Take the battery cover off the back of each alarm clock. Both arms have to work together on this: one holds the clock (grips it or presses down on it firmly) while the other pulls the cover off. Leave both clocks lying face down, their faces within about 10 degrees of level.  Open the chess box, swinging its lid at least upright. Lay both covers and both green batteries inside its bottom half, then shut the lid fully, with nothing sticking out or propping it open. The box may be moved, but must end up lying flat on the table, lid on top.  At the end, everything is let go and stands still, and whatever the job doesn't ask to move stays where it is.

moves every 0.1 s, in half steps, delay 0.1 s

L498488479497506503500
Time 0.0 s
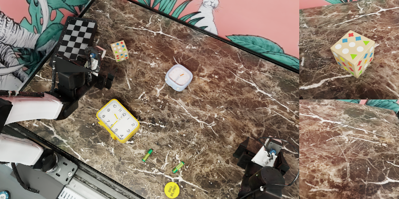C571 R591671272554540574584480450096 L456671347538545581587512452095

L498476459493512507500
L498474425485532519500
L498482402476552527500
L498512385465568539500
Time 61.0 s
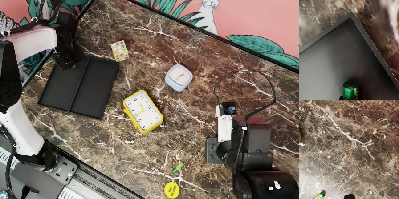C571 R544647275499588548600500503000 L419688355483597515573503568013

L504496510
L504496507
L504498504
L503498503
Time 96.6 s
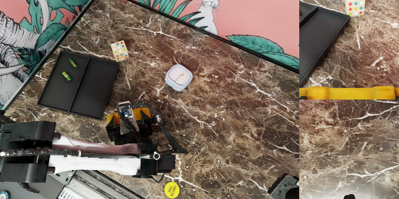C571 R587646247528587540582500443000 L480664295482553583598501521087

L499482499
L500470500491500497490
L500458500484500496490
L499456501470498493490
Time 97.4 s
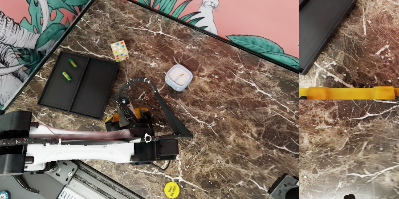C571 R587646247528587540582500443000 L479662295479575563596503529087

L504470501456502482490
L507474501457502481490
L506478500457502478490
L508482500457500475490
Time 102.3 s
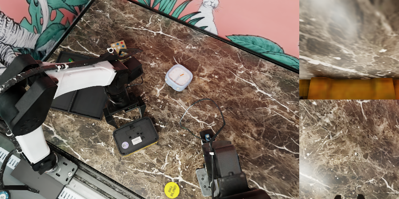C571 R541652256520593530590470531019 L480683294523584450591500542095

R427514512467420465505 L490484524
R428516511466418464507 L489474528
R428518511466418464505 L483466528
R428520511466416464505 L485458516507530501484
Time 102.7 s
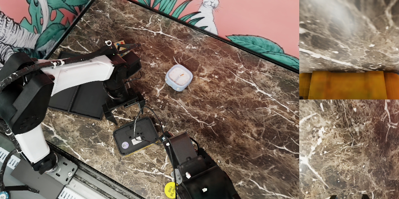C571 R529655259522594525569467565026 L479680297524583450590500543095

R427522509466416464500 L486450503513556498484
R425522508464416465500 L490454490518582496471
R422522508463416464500 L487466482521596496479
R419526508463418464500 L483480475521606496469
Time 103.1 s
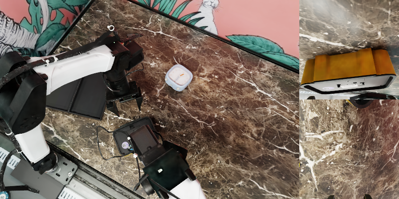C571 R515659262526594521531471590029 L481671299518585451597492521066

R418528506463418464500 L480490478523608497479
R417534505464420462500 L483494483523610497469
R414536505464422462500 L486498486524610496480
R418540504467432465500 L490500487524610496489
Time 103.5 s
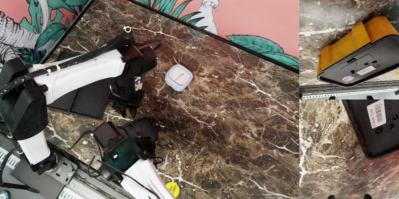C571 R496664267531593519485485598029 L481665293499590456592484464021

R422542502470440468500 L493500487525610494500
R448540496477460475500 L497508489525602494500
R466538492483476480500 L500512492525596491500
R494526486487486482500 L500520503523574494500
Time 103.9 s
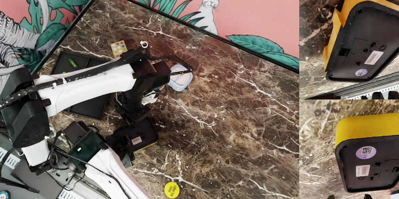C571 R482671269533592519463494593029 L482665287484593467563484424021

R506514486490492485500 L500528511520554494500
R510508484491494486500 L502524518517534494500
R511506486491494486500 L504516521516520496500
R508508486493494487500 L504508521516512496500
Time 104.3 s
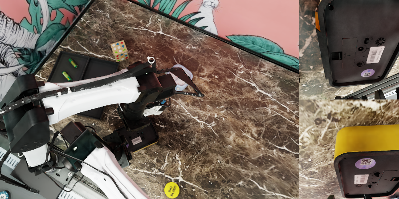C571 R481672269534592519462496592029 L481668285480594473546485413021

R511508486493494487500 L506506520514508497500
R510510487493496487500 L504504518513508496500
R507506490494498492500 L503504517511506497500
R504502496 L503504514510506498500
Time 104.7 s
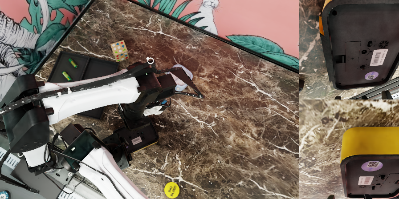C571 R482673268538591517460500591029 L481668287480595475544486411021

L503502508507504499500
L503502506
hold
hold
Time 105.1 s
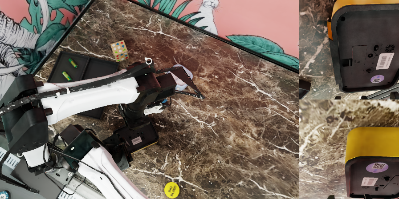C571 R483673267539591516459502591029 L481669289481596479542489410021

hold
hold
R503518497 L503508494500500500489
R507536493 L507518490500500500489
R507544493 L506526491500500500494
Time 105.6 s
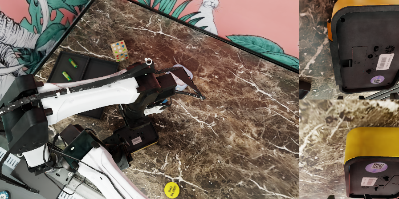C571 R483674267540590516459502591029 L482669288481596480542489410014

R503538497 L507530496
R494522506506500506500 L504530501
R496516504504500504500 L504528501
R499512501 L503524500
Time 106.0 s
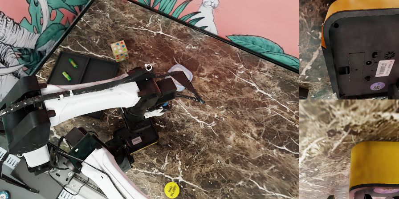C571 R484679267540590515459502591029 L482672287481596480540489409011

R500508500 L501522501
R501506499 L501518501
R501506499 L500516500
R503506497500500500471 L500514500497498506500
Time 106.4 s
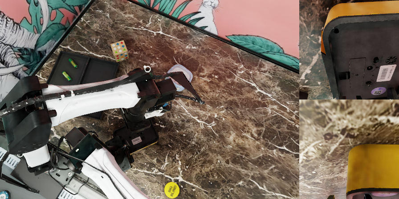C571 R483680267539591516459501591029 L482673288482597481540489409011

R503506497500500500471 L499514499497498506500
R503506494499502501488 L499514499497498506500
R501506493 L499514499497498506500
R501506493 L499510499
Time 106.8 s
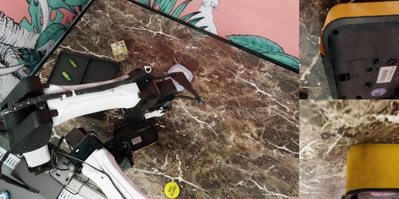C571 R483680267539590518459500591005 L482674287482596480540489409011

R501506493 L500504500
R503504494
R503504497
R501504496
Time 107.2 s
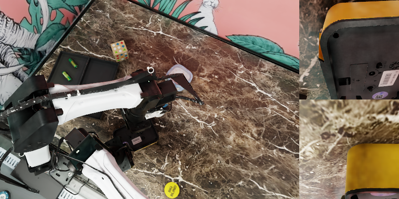C571 R483680267539590518459499591005 L482675287480596480541489409011

R501504496
R501504496
R501504496
R501504496
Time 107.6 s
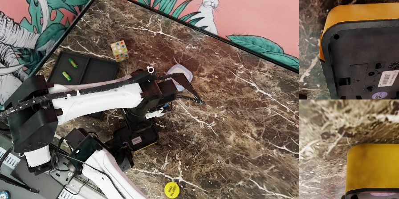C571 R483680267539590518459499591005 L482675288481596480541489409011

R501504496
R501504496
R501504496
R501504496
R501504496
R501504496
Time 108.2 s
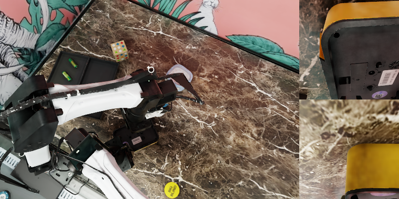C571 R483680267539590518459499591005 L482675287480596480541489409011

R501504496 L501510499
R501504496 L501518499500498500500
R503504497 L501526499
R501504496 L500532500
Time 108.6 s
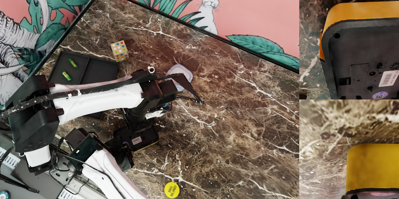C571 R483680267539590518459499591005 L482675287480596480541490410011

R501504496 L499534499
R501504496 L499534499
R503504497 L501530499
R501504496 L501528499
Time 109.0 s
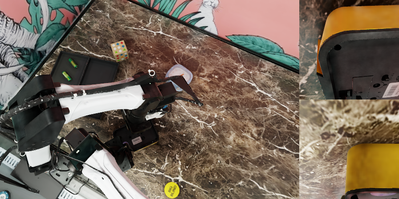C571 R483680267539590518459499591005 L482679287479596479542490410011

R501504496 L501522499
R501504496 L500516500
R503504497 L500516500
R501504496 L500516500
R501504496 L500516500
R501504496 L500516500
R501504496 L501516499
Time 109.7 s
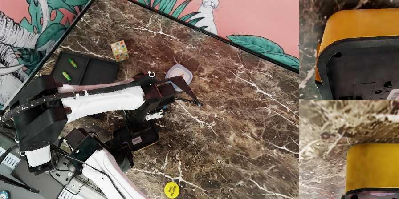C571 R483680267539590518459499591005 L482680287480596479542490410011

R501504496 L501514499
R500504497 L500514500
R501504499 L500514500
R503504497 L500514500
R501504496 L499514499
R500504497 L500514500
R500504497 L499514499
R500504497 L499514499
R500504497 L499514499
R500504497 L499514499500500497489
R500504497 L499514499500500497489
R500502497 L497514500
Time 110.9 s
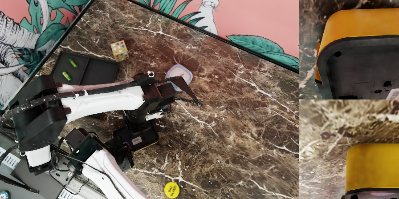C571 R484680267539590518459499591005 L482680287480596479542489410002

R500504497 L500514497
R500502497 L500514497
R500502497 L500514497
L499510499
L500504497
R500502497 L500498497
L501492499
L501480499
L501468499
L501454499
L501442499
L500436497
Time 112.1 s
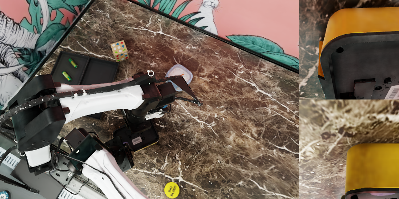C571 R484680267539590518459499591005 L482678288480596479542489410000

L499434499
L496444496
L496452496
L496462496
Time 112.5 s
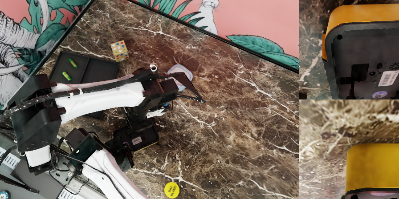C571 R484680267539590518459499591005 L483674288479595479542489410000

L497466497
L499466499
L501470499
L501480499
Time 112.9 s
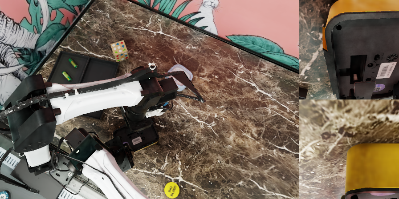C571 R484680267539590518459499591005 L482671288480596479542489410000

L499494499
hold
L499504499
L500504500
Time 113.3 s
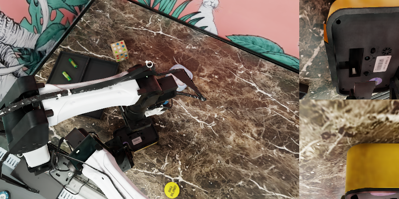C571 R484680267539590518459499591005 L482669287481596480542489410000

L500504500
L500504500
L500504500
L500504500
L500504500
L500504500
L500504500
R500502500497500500522 L500490500
R500500500497500500522 L500474500
R499496501500498500517 L459462516499490501500
R490494516507498504500 L420454530500480500500
R490478516507498504500 L384464541499462501500
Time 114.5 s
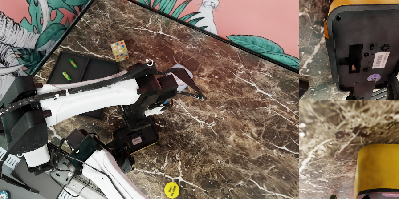C571 R485680265541590514460504591026 L479667289482596478545489411000

R490462516507498504500 L369474548501450501500
R490436516507498504500 L377492542501444501500
R490412521510498501500 L387504538500440503500
R493416530516496501500 L396508541500434500500
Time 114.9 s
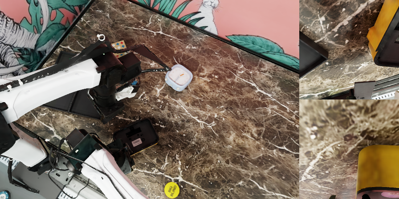C571 R484677263539592508461508592026 L458663296487595473569489429000

R499432533520496500500 L403510545503430497500
R506452528520496497500 L404510543506430497500
R503456531521494498500 L406512542506430497500
R500456534523494500500 L403514545506432497500
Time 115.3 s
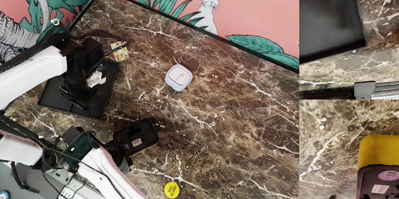C571 R483674262539592507461510592026 L443665302496595470589490456000

R500458537523494500500 L401518546504432499500
R499458535521496501500 L396520549504438499500
R499460533521496501500 L393522549506442500500
R499464527518496501500 L393528546504458499500
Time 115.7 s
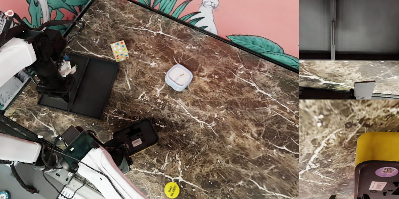C571 R483673264539591510461507592026 L425667309508596472599489494000

R502474518513498501500 L396534543501474499500
R499484513508498500500 L418534538501492501500
R497494506 L437528536
L461536529506506503500
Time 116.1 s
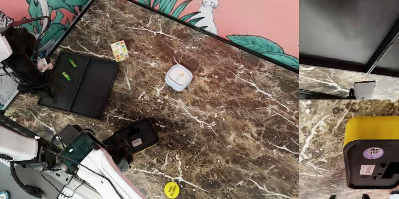C571 R483669267539591516459501591026 L410672313515595473598488513000

R500504500 L476548521506506503500
R499506499 L483560514504504504500
R499506499 L486570506
R499504499 L487562504
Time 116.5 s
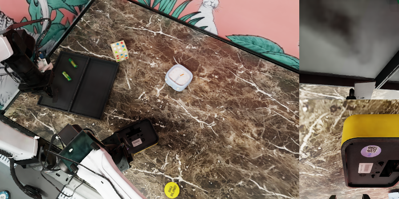C571 R483668267539590517459501591026 L408678316515595474599488511000

R500504497 L486552509
R500504497 L487534510504502504500
R500504497 L489520509
R501504499 L489514503
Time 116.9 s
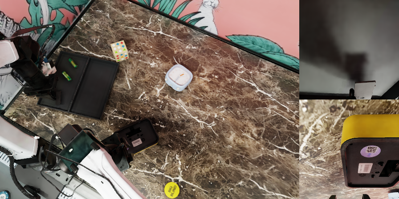C571 R483668267539590517459500591026 L408684316515596475599488511000

R500504497 L489512500
R500504497 L489510497
R500504497 L490510496
R501504499 L490508496
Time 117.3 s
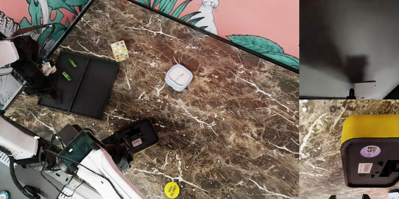C571 R483668267539590517459500591026 L408685317514596476599488510000

R501504499 L494506497
R500504497 L496504499
R500504497
R500504497
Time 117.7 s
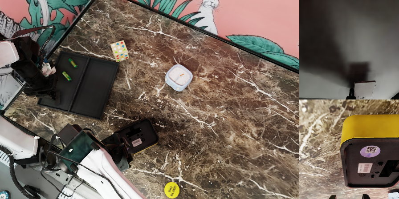C571 R483668267539590517459500591026 L407685316513596475599489510000

hold
hold
R517486500500506503500 L501500499500500500516
R533468504503510506500 L500500500500500500516
R558450507509530517500 L500484500500500500512
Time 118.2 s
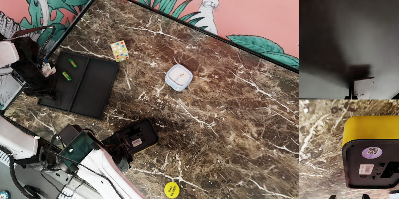C571 R484669266539591516460502591026 L407686316513596475599489510009

R574432513520550528500 L500468500
R577430516527564538500 L500440500
R568440516531572542500 L500412503
R558456515532576545500 L551408514506504500505
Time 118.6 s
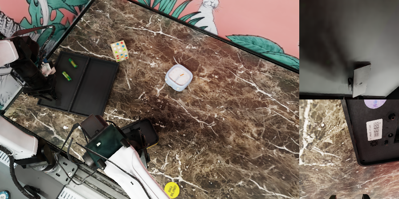C571 R499659268532594514487490599026 L407682316513596474599489510015

R551466517532578545500 L601418515507506499505
R547468518533580546500 L644442513511514497514
R545466522534582548500 L660458514514514494512
R545464522534582548500 L657464523523512491520
